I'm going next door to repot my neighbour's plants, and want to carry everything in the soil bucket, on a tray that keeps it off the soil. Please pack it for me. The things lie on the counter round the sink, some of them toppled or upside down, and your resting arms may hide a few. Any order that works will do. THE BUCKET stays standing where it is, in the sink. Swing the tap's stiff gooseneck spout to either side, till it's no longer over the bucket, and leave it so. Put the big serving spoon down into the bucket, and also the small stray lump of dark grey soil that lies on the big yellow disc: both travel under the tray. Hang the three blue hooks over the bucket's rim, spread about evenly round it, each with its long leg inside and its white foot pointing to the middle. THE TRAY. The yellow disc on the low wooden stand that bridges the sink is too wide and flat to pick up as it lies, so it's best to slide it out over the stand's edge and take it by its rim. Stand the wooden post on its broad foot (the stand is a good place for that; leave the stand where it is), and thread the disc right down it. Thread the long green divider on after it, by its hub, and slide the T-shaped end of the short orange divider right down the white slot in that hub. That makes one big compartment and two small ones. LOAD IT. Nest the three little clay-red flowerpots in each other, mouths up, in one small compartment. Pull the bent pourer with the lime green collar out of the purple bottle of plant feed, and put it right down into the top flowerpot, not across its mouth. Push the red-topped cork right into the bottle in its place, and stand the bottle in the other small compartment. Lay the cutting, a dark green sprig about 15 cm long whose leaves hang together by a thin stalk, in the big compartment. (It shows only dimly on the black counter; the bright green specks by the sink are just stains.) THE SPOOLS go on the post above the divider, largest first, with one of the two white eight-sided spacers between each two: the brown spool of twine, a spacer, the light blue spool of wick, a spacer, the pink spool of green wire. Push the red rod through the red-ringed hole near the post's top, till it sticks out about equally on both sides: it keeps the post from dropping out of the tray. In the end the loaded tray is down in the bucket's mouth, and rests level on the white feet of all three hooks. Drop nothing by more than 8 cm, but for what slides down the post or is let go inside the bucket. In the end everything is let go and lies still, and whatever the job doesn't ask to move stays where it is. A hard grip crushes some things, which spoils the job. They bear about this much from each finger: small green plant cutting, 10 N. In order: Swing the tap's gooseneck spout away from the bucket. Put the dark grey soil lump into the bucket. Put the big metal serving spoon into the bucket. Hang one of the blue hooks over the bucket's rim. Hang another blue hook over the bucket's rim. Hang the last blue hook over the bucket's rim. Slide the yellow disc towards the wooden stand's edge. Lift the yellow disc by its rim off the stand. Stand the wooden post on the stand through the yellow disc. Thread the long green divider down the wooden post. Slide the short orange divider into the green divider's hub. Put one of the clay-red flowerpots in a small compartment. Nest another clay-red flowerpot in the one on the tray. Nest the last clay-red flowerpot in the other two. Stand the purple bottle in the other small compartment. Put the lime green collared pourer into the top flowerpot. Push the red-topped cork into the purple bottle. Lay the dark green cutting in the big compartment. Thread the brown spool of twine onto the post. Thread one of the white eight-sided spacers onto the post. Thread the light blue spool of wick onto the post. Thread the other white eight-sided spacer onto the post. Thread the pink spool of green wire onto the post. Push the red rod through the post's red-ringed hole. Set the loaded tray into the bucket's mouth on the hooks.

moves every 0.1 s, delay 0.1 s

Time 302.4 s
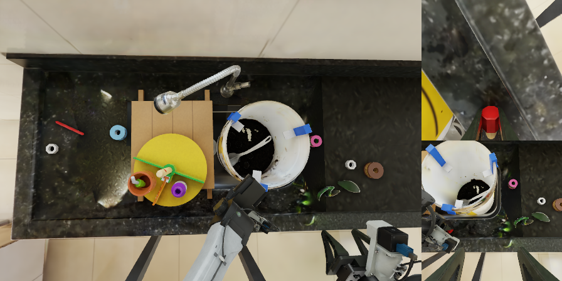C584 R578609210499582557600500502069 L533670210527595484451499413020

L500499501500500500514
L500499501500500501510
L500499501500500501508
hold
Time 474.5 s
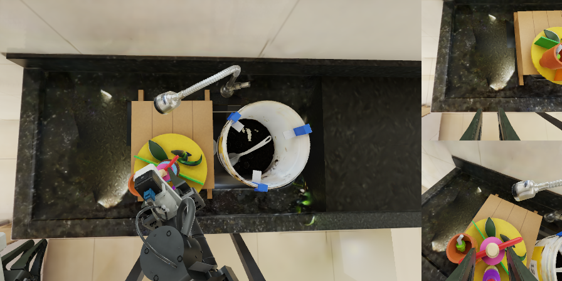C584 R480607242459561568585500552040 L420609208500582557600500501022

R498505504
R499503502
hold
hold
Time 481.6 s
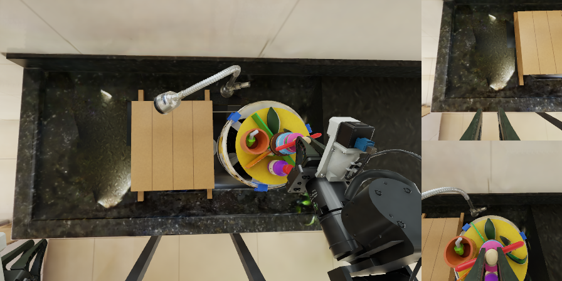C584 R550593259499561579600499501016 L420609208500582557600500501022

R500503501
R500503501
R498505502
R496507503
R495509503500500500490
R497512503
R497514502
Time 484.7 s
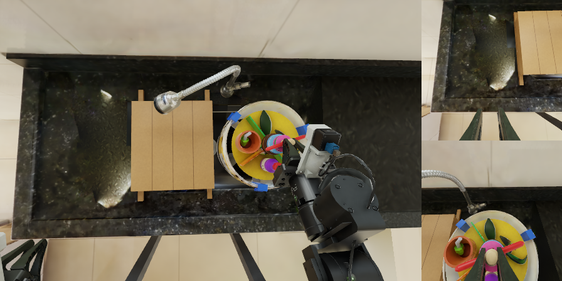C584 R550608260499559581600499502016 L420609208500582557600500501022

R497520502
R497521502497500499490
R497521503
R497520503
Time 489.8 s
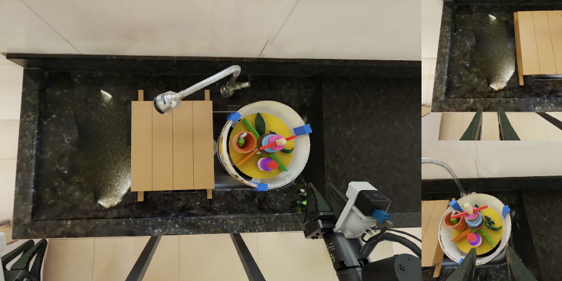C584 R564603235501560580600499499040 L420609208500582557600500501022

R505506486498497500500
R504506487498497500500
R503507488498497500500
R503506488498497500500
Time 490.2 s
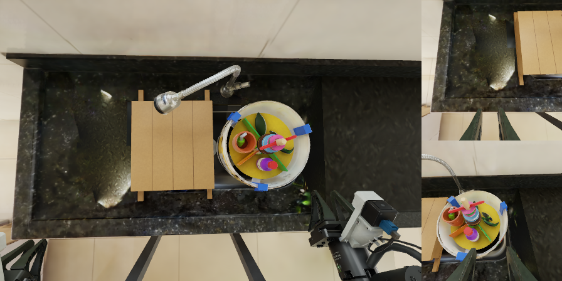C584 R566603232501560580600499499040 L420609208500582557600500501022

R503506489498498500500
R503506490
R502507492498497500500
R500507494498497500500
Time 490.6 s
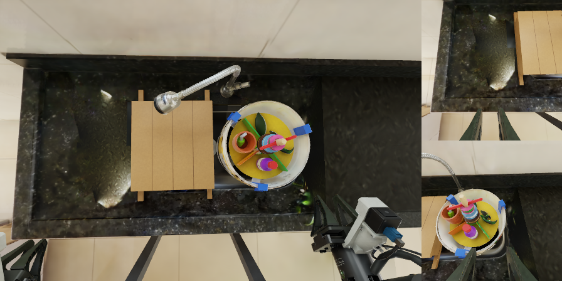C584 R568603230501560580600499499040 L420609208500582557600500501022

R499507495498497500500
R499507495498498500500
R499506495
R499506496
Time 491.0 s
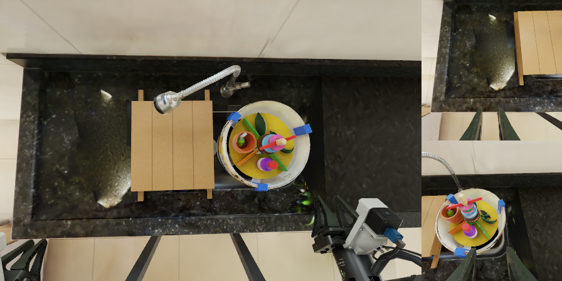C584 R568603229501560580600499500040 L420609208500582557600500501022

R499504497
R499503498
R500502499
hold
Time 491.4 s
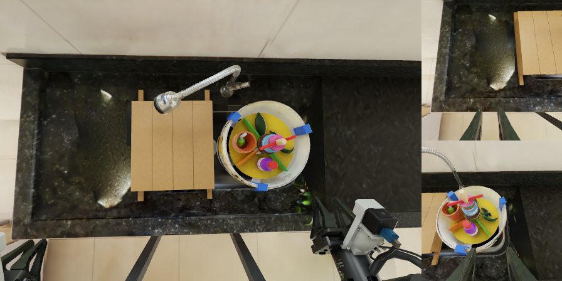C584 R567604229500561579600499501040 L420609208500582557600500501022

hold
hold
hold
hold
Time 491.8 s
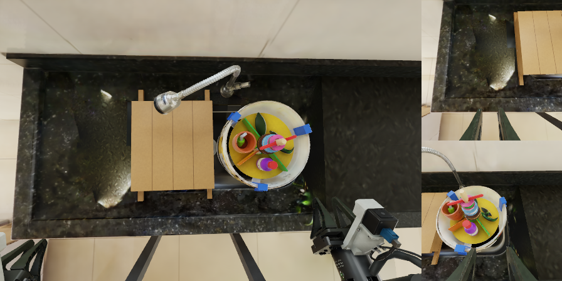C584 R567604229500561579600499501040 L420609208500582557600500501022

hold
hold
hold
hold
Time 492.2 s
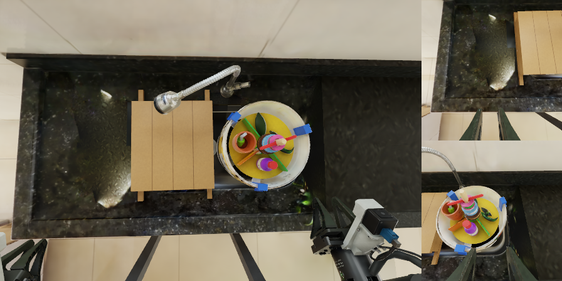C584 R567604229500561579600499501040 L420609208500582557600500501022

hold
hold
hold
hold
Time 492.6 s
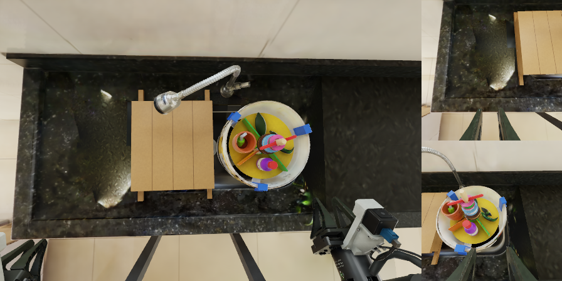C584 R567604229500561579600499501040 L420609208500582557600500501022

done
